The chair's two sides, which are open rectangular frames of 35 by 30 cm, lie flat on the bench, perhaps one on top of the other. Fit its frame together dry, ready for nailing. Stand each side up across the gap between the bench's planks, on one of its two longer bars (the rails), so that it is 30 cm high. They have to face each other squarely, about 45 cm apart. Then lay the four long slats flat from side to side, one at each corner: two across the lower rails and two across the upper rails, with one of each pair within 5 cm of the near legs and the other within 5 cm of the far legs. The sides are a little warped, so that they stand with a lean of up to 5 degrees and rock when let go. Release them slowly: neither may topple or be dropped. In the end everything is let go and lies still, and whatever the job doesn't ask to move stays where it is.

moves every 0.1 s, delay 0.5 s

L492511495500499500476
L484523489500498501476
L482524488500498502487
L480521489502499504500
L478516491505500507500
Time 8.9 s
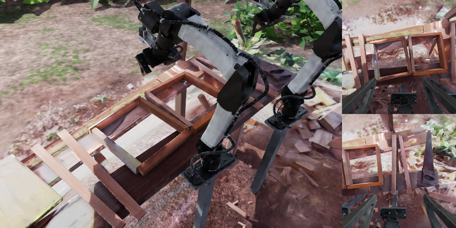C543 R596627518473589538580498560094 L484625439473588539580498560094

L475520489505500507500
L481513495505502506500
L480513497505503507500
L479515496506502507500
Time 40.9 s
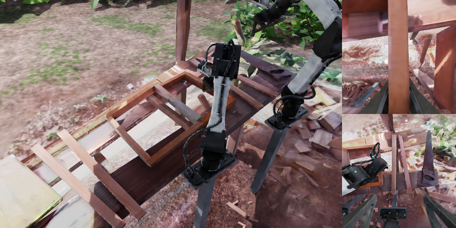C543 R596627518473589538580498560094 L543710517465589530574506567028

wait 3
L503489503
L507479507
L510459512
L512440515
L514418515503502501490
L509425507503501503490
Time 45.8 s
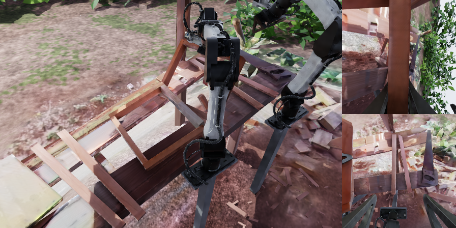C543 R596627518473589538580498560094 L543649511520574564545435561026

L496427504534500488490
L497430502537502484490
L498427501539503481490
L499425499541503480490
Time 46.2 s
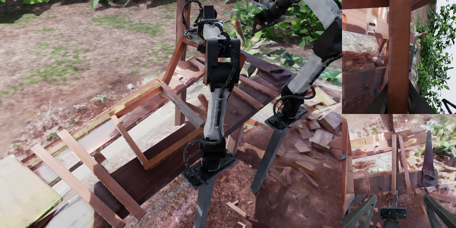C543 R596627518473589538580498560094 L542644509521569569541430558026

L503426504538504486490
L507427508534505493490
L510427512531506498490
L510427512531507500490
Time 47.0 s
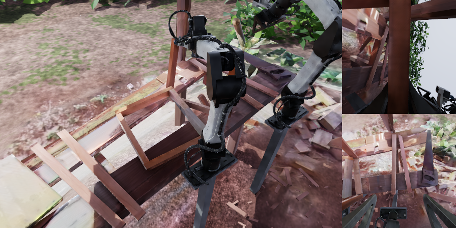C543 R596627518473589538580498560094 L535637503527547584514412545026

L500449500543505489490
L501453504538505492490
L504456508533505495490
L501464507527503497490
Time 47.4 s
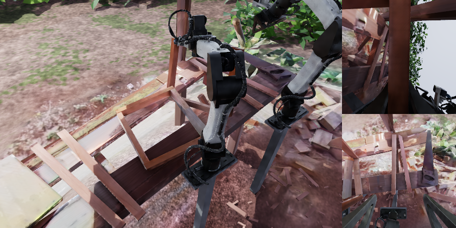C543 R596627518473589538580498560094 L535635502527545585512411543026

L501479505520503497490
L501491504514502497490
L501497504510502496490
L500498505509502496490
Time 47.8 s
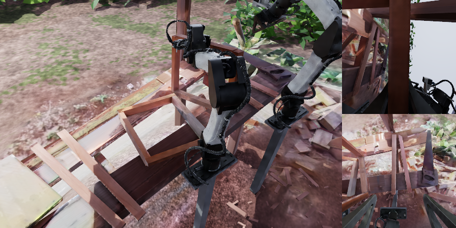C543 R596627518473589538580498560094 L534632500532524592504403524026

L500498506509501497490
L499498506510501497490
L499498507509501497490
L499497507508501497490
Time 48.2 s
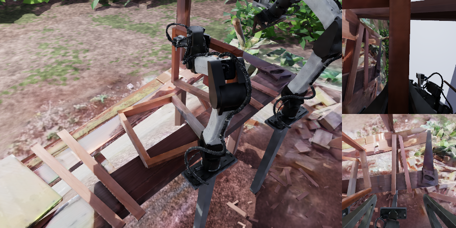C543 R596627518473589538580498560094 L534628500533512594504401512026

L499496508508501497490
L499496508507501498490
L499497508507501498490
L499498508506501498490
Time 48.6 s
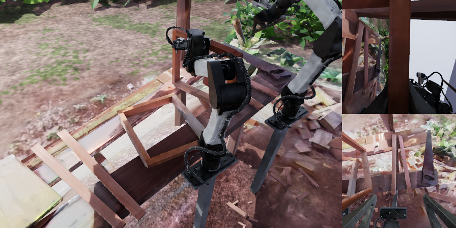C543 R596627518473589538580498560094 L535629499533511594503401510026

L499498508506500498490
L499496506506500499490
L499491503507500500490
L500485502508500501490
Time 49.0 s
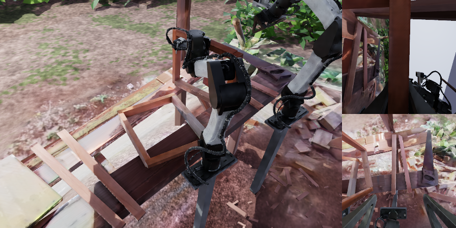C543 R596627518473589538580498560094 L535629499534509594503400509026

L500482501508500501490
L500485501507500502490
L500491500504500501490
L500495500
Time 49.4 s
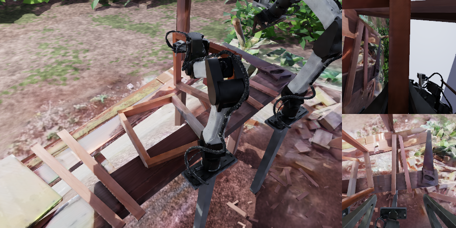C543 R596627518473589538580498560094 L534632501534509593500401510026

L500496500
L500497500
L500497500
L500497500
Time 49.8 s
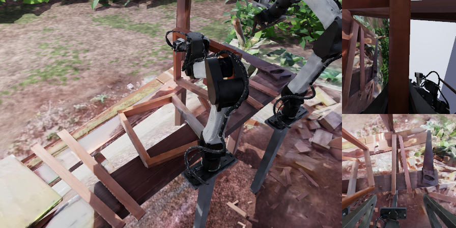C543 R596627518473589538580498560094 L534630501534504594500400505026

L500497500
L499497500
L499497500
L500497500
L500497500
L500497500
L501505501500502501490
L502513502499504501490
L502513502499504501490
L502519503497504501490
L503522502496505501490
L503520501497504501490
L502520501498503501490
L502520500
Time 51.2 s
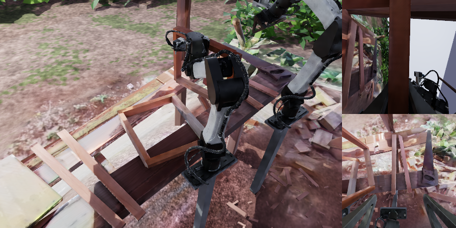C543 R596627518473589538580498560094 L535629501536503593500400503026

L501519499
L501522499
L501524499497501501490
L501522499496501501490
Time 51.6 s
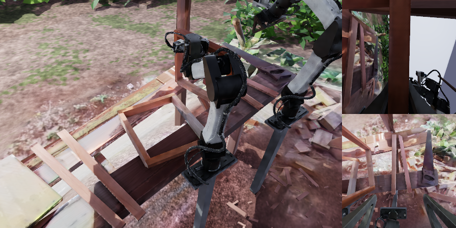C543 R596627518473589538580498560094 L535632502539504592500400505026

L501523499496501501490
L500524498496500501490
L500523498497500501490
L500522498496500501490
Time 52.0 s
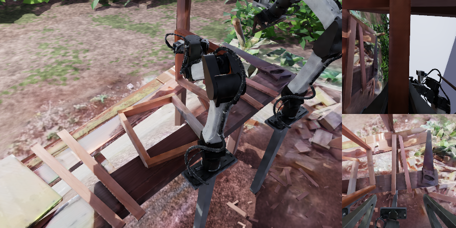C543 R596627518473589538580498560094 L535633502540503592500400503026

L500520499496500501490
L500517499497500501490
L500517499497500501490
L500517499497500501490
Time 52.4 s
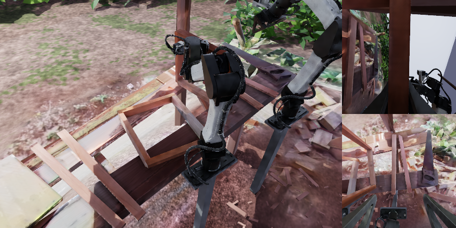C543 R596627518473589538580498560094 L535634502540503592500400503026

L500517499496500501490
L500512499497500500490
L500506500
L500504500
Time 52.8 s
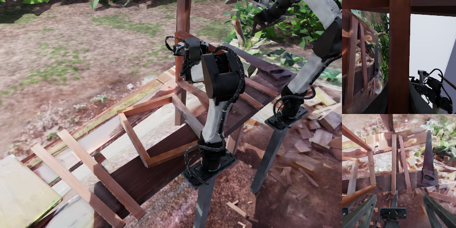C543 R596627518473589538580498560094 L535636502540503592500400503026

L499504500
L499504500
L499504500
L499504500
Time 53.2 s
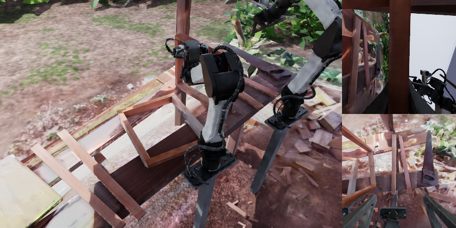C543 R596627518473589538580498560094 L536639502540505591501400505026

L500504500
L500503500
L500504500
L500503500
L500503500
L500503500
L500503500498500500526
L499503500498500500526
L499503500498500500522
L500511500494500499500
L501514500493500499500
L501514500493500499500
L501513500493500499500
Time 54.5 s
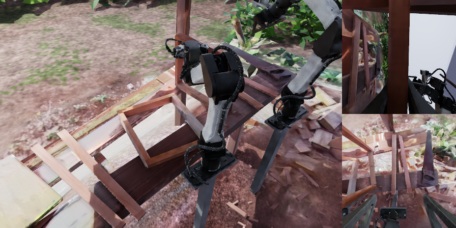C543 R596627518473589538580498560094 L535638502540503591502400502039

L501513500493500499500
L501511500494500499500
L501508500496500499500
L501504500
hold
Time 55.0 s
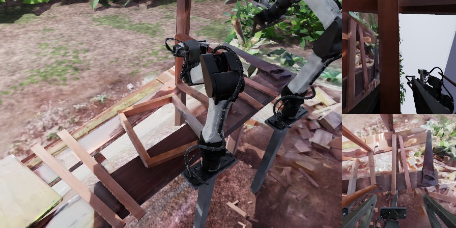C543 R596627518473589538580498560094 L535637502540501592502400500050

hold
hold
hold
hold
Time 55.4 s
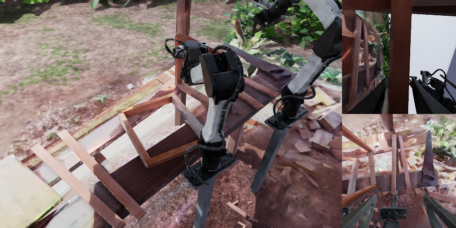C543 R596627518473589538580498560094 L535640502540505591501400505050

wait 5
L491499492501500500520
L483499484501500500520
L475499474501500501511
L473503465
L480509465498504501500
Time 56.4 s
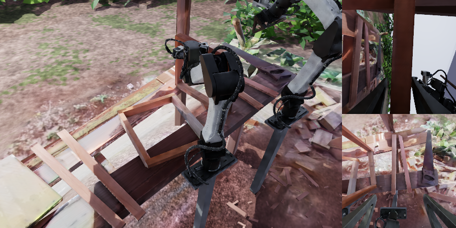C543 R596627518473589538580498560094 L535640502540506591501400506050

L482517465494505503500
L482523464491505505500
L483527464490505506500
L484534464488505509500
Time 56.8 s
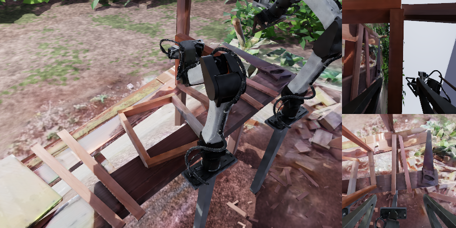C543 R596627518473589538580498560094 L528637498536504593501400503069

L486542465485505511500
L493539472486505508500
L493537472485505511500
L490533471485505515500
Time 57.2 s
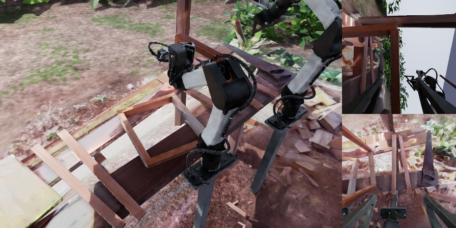C543 R596627518473589538580498560094 L517635489534505594507400503070

L493525476489505512500
L492528473488505513500
L492533470485505514500
L493526475488504510500
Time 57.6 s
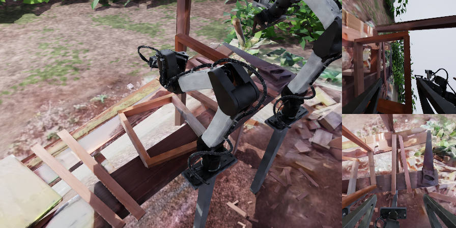C543 R596627518473589538580498560094 L510643481531519593518403514070

L490528473486503512500
L487533470484503514500
L489529474486502510500
L487531472485503511500
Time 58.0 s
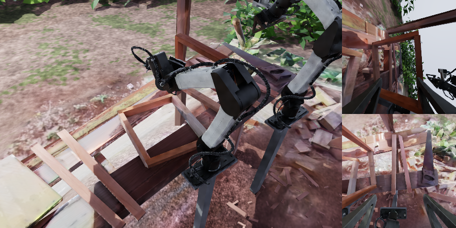C543 R596627518473589538580498560094 L504649474528533590534409523070

L486535468483504512500
L488531473485503509500
L487531470484503510500
L486532467483504511500
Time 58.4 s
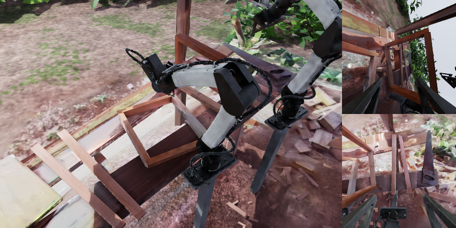C543 R596627518473589538580498560094 L499653468521546586549418531070

L488528471485503508500
L486529469484503509500
L486530467483504510500
L488526470485504508500
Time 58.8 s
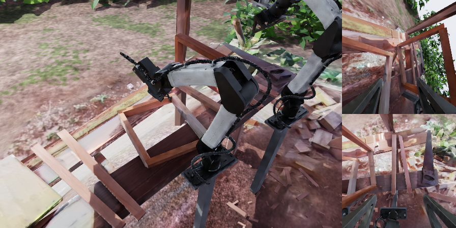C543 R596627518473589538580498560094 L493659461514558581561431539070

L486527467484504508500
L485527465484504509500
L488525469485504507500
L487526467484504508500
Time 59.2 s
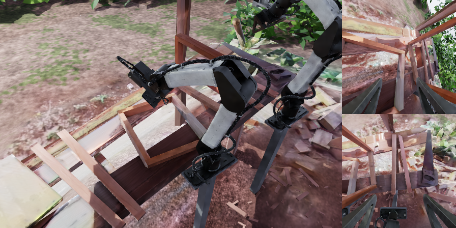C543 R596627518473589538580498560094 L486664453505568573571446546070

L486528465484505509500
L488526468485503507500
L488527467485504507500
L490528470486504506500
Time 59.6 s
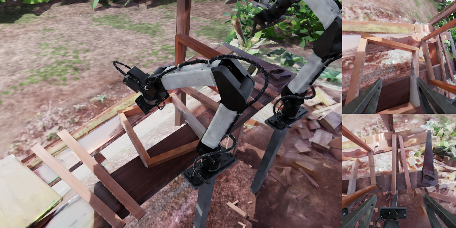C543 R596627518473589538580498560094 L479668445494576564578464550070

L489528470486504506500
L494527476489503503500
L497526479490503502500
L499525482492502501500
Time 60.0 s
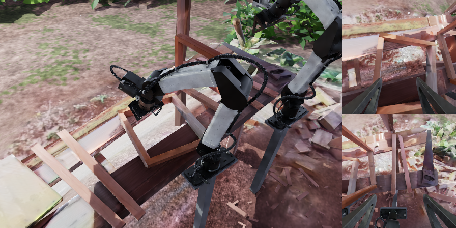C543 R596627518473589538580498560094 L472671436484582555584482552070

L499524483492502500500
L500523484493501499500
L501522486494501498500
L502522487495501497500
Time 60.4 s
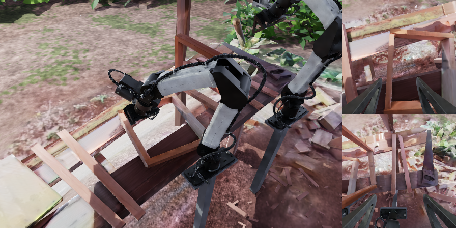C543 R596627518473589538580498560094 L467674429476585547586497551070

L503522487495501497500
L504523487495500497500
L506522489495500496500
L507521492496500495500
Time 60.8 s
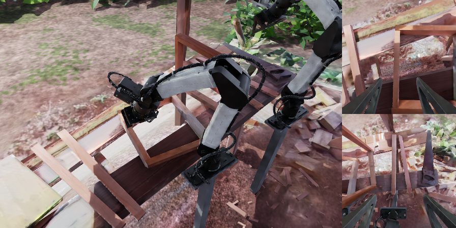C543 R596627518473589538580498560094 L464675426472586543587504549070

L508519493497500495500
L509519494498500494500
L509519494498499494500
L510519495498499493500
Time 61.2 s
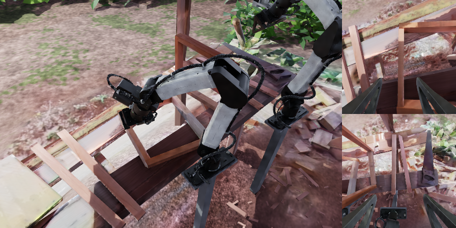C543 R596627518473589538580498560094 L462676423469586540587509548070

L509517496499499494500
L506510497499499496500
L503504498
hold
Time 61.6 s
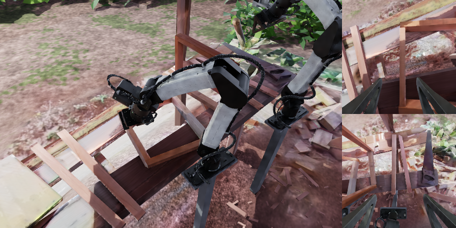C543 R596627518473589538580498560094 L461677422467586539587512547070

hold
L494512507
L488523514
L488523515
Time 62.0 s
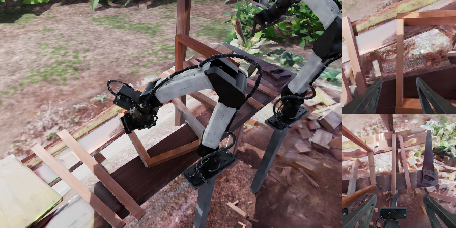C543 R596627518473589538580498560094 L463681421471588537587508548070

L487526517
L485524517502499503500
L485520515503499503500
L490521510502499503500
L492516508502498503500
